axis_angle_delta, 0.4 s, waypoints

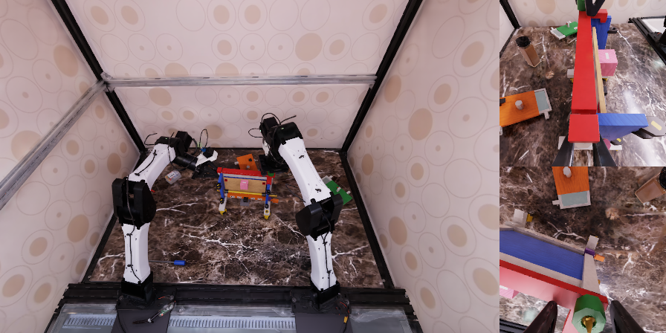R 395 -134 236, 20 10 -98, 22 -97 -5, 50. L 419 82 197, -8 -86 -50, -100 10 0, 20. Camera -121 -72 885, 64 2 -77, 2 -100 -1

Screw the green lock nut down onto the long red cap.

right position: 0.1 -0.1 0.5; rotation: -0.27 -0.79 0.56 1.2; gripper: 5.0
left position: 0.0 0.0 0.0; rotation: 0.47 -0.81 -0.35 0.7; gripper: 0.0
